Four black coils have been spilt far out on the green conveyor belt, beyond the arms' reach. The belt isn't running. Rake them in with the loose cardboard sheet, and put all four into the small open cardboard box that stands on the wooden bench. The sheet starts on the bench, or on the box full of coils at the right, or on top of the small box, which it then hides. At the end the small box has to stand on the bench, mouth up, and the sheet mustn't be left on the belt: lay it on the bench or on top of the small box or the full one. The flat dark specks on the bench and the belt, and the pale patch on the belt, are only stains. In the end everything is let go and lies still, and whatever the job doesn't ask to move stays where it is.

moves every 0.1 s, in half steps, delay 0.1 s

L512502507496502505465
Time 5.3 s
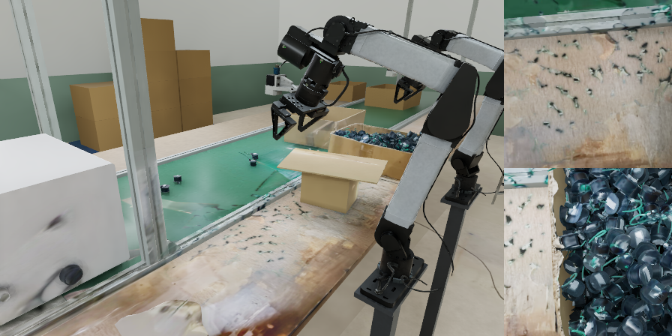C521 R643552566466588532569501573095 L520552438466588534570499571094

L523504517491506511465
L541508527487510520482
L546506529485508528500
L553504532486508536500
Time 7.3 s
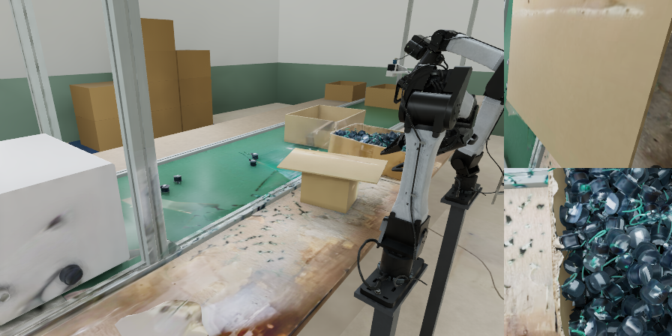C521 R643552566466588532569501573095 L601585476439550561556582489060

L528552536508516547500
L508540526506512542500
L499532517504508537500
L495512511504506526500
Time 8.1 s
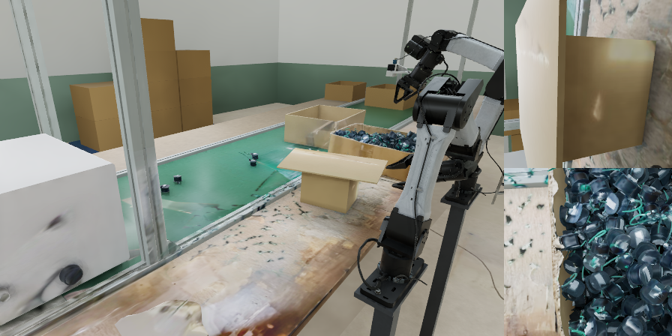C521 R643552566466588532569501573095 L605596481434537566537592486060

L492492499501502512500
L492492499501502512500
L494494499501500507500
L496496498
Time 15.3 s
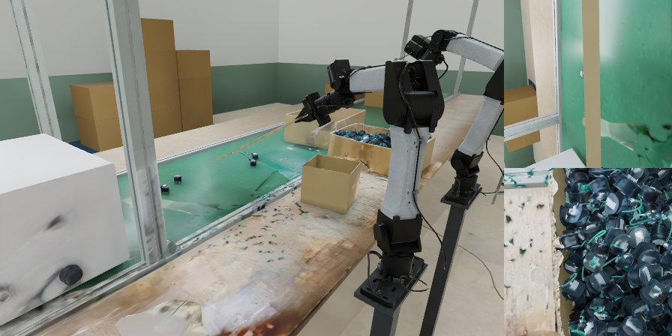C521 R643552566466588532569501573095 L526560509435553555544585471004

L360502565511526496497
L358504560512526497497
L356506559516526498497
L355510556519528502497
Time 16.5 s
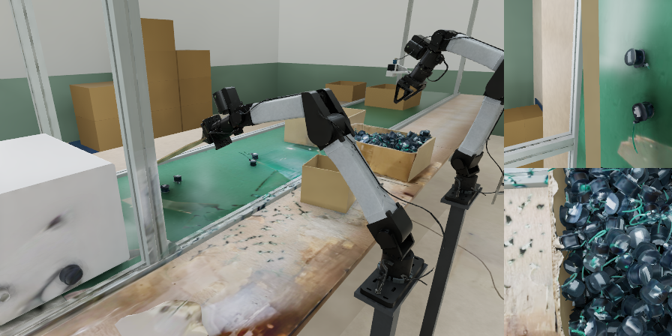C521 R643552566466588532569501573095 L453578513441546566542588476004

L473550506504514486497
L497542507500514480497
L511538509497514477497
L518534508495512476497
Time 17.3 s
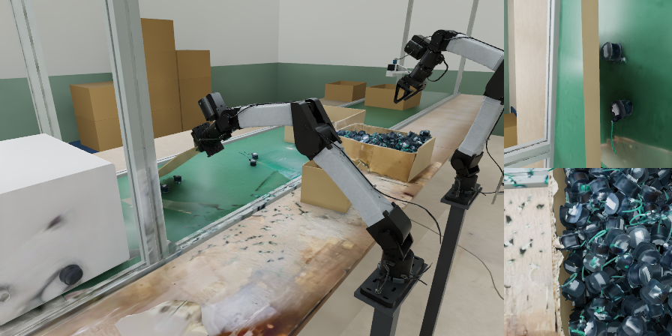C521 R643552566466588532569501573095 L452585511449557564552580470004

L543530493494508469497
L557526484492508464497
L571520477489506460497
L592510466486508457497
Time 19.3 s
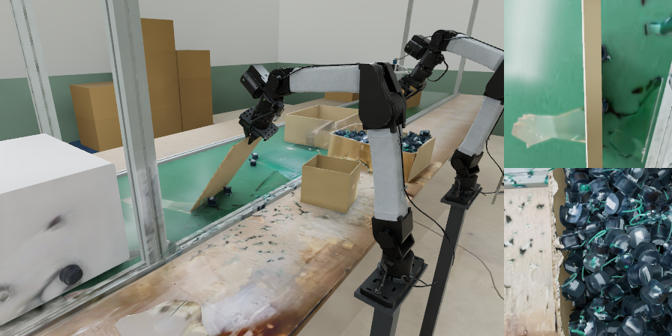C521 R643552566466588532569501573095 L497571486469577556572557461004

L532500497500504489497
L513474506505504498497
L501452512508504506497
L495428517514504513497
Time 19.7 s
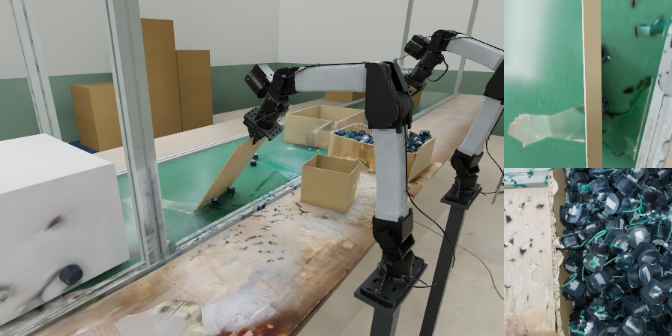C521 R643552566466588532569501573095 L498570485468577555572557461004

L488412521519506517497
L490416522519506517497
L493424521517506516497
L498442519515506511497
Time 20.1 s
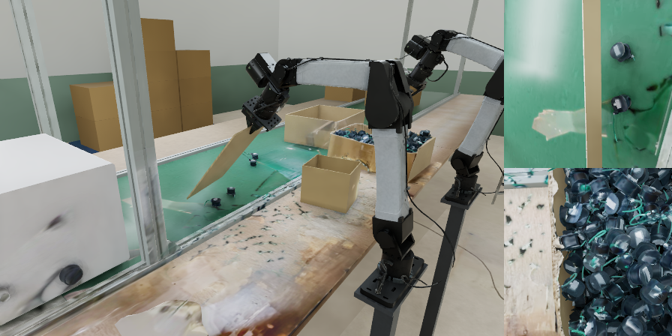C521 R643552566466588532569501573095 L496561486462572558567564464004

L502456516512508507497
L504464515511508505497
L504468515511508505497
L505468513510506502497
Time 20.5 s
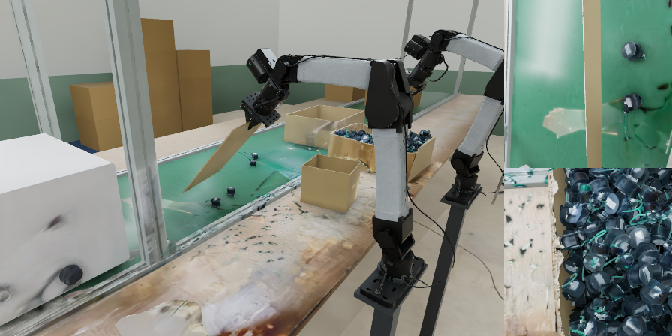C521 R643552566466588532569501573095 L495559486461571559566566464004

L507470514510506502497
L507472514510506502497
L507484510506506501497
L506492507504504500497
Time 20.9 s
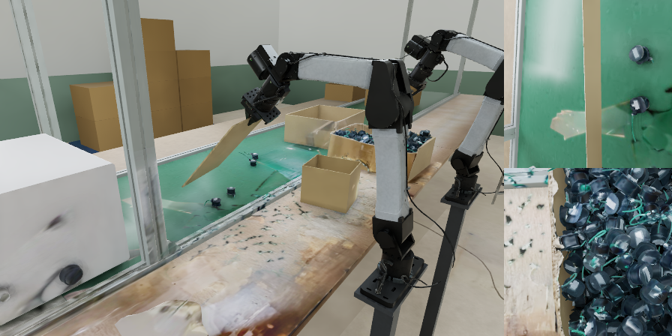C521 R643552566466588532569501573095 L495556487461569561565568465004

L504494506
L503496503
L501496503
hold
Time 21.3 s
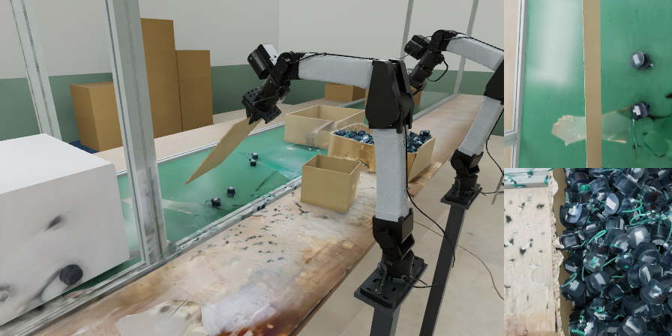C521 R643552566466588532569501573095 L496555488462568563564568465004

hold
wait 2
L500494515
L500486530497500501497
L498482565498502504497
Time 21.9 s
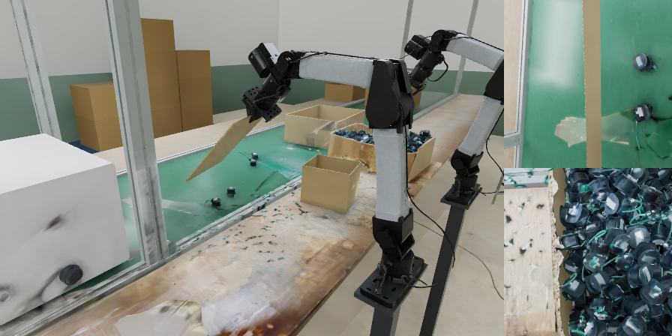C521 R643552566466588532569501573095 L496551490461565565562571466004

L493498591497502503497
L490530612498500505497
L489546620500498509497
L495558631504498515497
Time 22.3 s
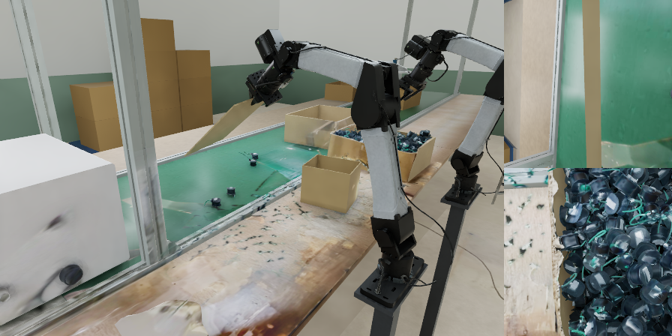C521 R643552566466588532569501573095 L499546508461559570554577466004

L497552645511498520497
L502556654514500524497
L502560658517500525497
L506564656519500526497
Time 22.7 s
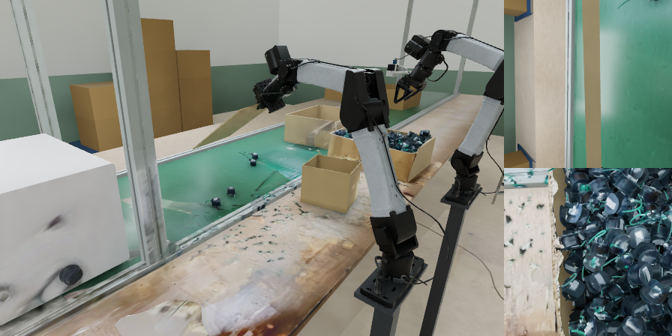C521 R643552566466588532569501573095 L504553532460551576544583467004

L506566654521500527497
L511570649525500528497
L515574644527500532497
L518590628526500529497
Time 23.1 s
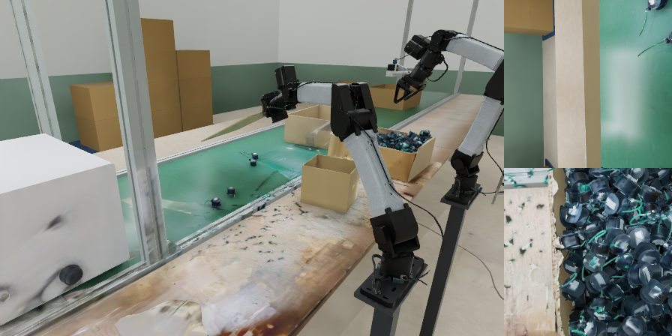C521 R643552566466588532569501573095 L511564556460538583533591474004

L518604617523500528497
L517612591517498521497
L515616570511498514497
L511614544500496504497
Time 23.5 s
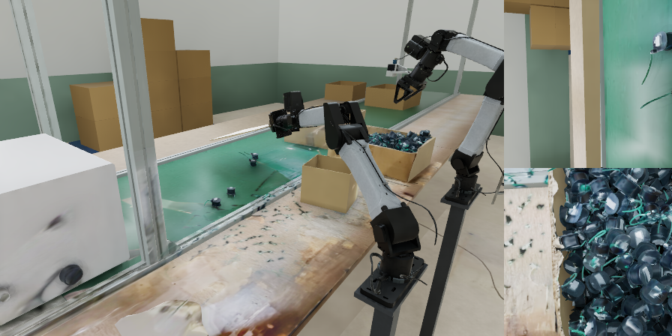C521 R643552566466588532569501573095 L518582572461529587523595479004

L509608528493496497497
L503586512489494491497
L498572499487494485497
L495570491484492482497
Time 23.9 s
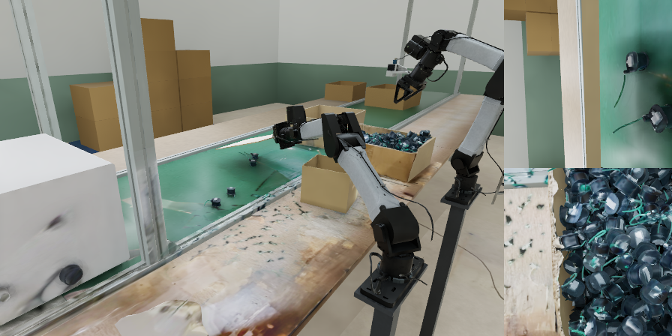C521 R643552566466588532569501573095 L521590576463531588524594477004

L495578487480492480497
L502582481475494478497
L507582475471494476497
L517578466466494474497
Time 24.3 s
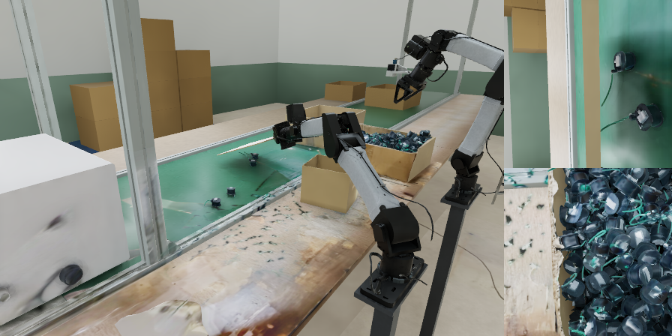C521 R643552566466588532569501573095 L522593574464538585531591472004

L525570459463494470497
L535536450462494468497
L549524439457494464497
L560510428457494459497
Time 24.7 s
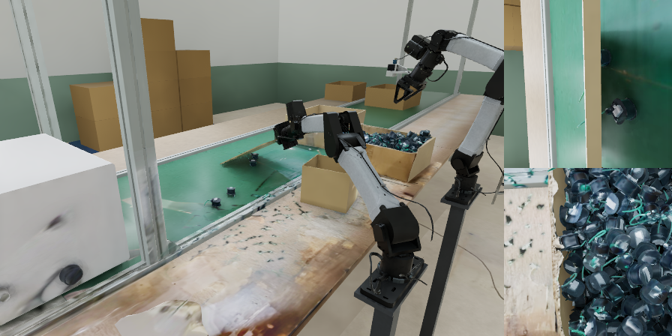C521 R643552566466588532569501573095 L524591571466548581539585465004

L568504425457496459497
L571504424460498462497
L571502424463498464497
L569508423464498469497
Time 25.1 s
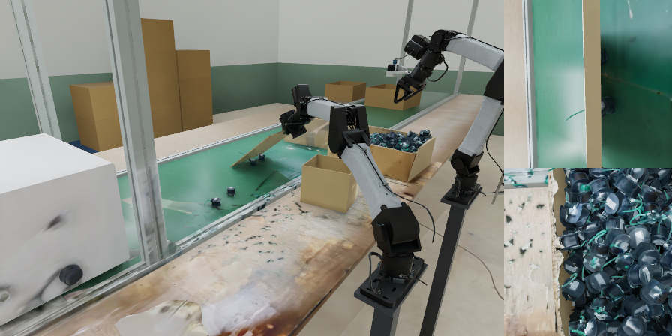C521 R643552566466588532569501573095 L532582565473559576549576458004

L569508423465498469497
L566512429466498472497
L565514432470496474497
L565510437474496475497
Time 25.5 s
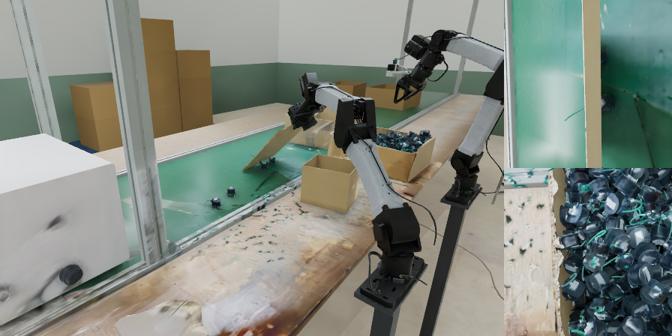C521 R643552566466588532569501573095 L541576558479566572556568453004

L565506441478496480497
L566512440478498481497
L563520436479498484497
L555528439480498487497
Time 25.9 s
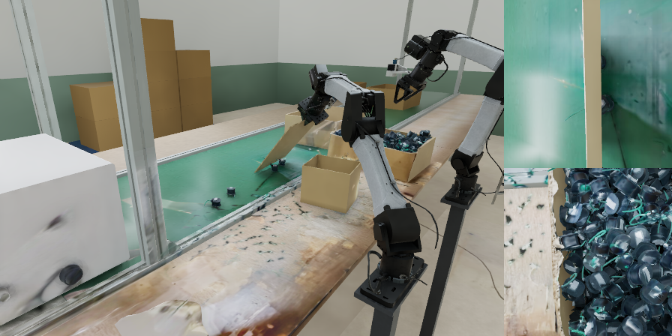C521 R643552566466588532569501573095 L551571552483570569560563450004

L547534442481498489497
L537538451481498494497
L528542456482498496497
L512532468484496502497
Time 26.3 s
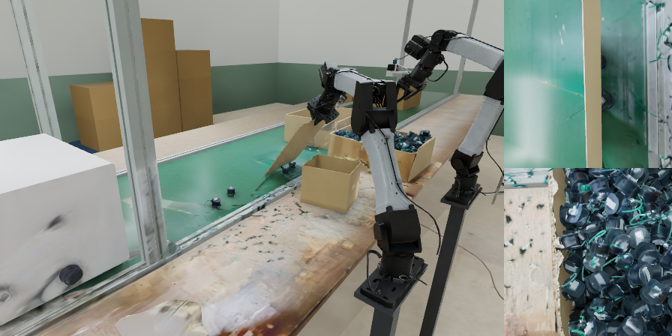C521 R643552566466588532569501573095 L558570546486572568560560448004

L497518477487496505497
L486494487493496512497
L477472492497496516497
L473456501503496519497
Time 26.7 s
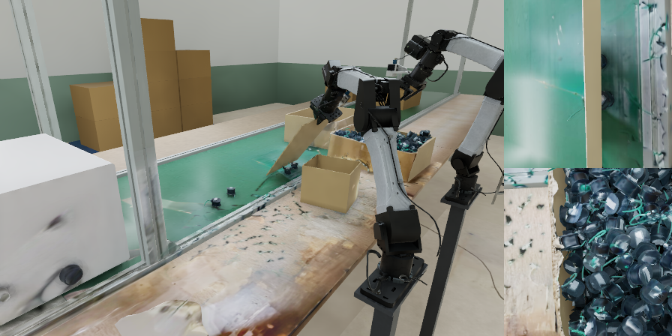C521 R643552566466588532569501573095 L558566545484571568559562448004

L473456506504496519497
L474476508501494518497
L475500511498494514497
L481534509489494510497
